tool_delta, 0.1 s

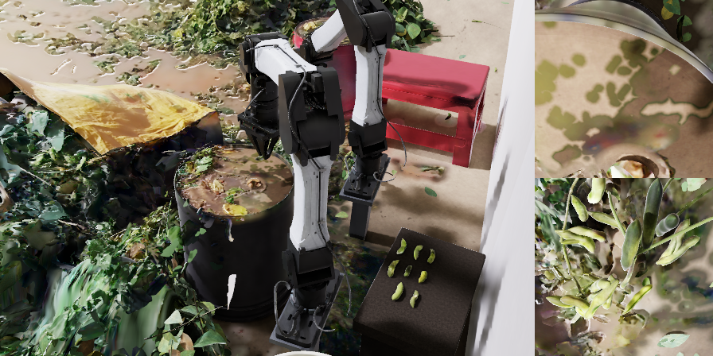R 137 837 1370, 2 100 -4, 77 -4 -64, 27. L -7 669 989, -1 100 1, 74 1 -68, 9. Camera 1048, 0 60 80, 100 0 0

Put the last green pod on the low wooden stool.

R500500500500500500501 L498502498497498500497
